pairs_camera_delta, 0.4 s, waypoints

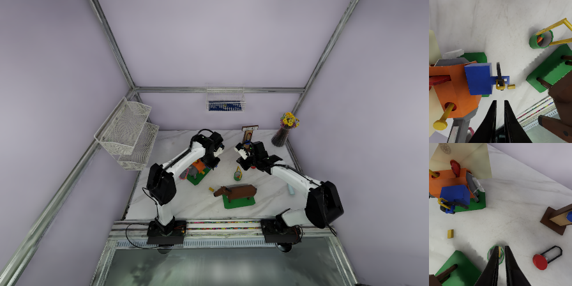R 150 108 862, -50 9 86, 70 -54 47, 8. L -18 131 827, 11 55 83, 77 49 -42, 13. Camera 892, 1 -63 -77

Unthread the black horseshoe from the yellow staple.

R: grip=-1 | L: position x=-2 y=+6 z=+7 rotation rx=-0.4 ry=-1.3 rz=+0.0 grip=-1
